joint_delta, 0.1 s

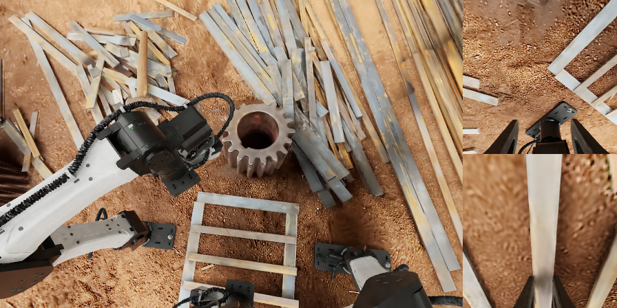R joints 112 105 69 -54 1 23, -120 -4 29, 1 -1 -100, 100 -2 1, 19. L joints -43 77 73 -86 0 7, 152 157 170, -1 0 -100, -77 -64 1, 53. Camera 49 -5 727, 29 9 -95, 12 -99 -6

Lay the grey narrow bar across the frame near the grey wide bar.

R506499491530501500481 L500500500500500500501
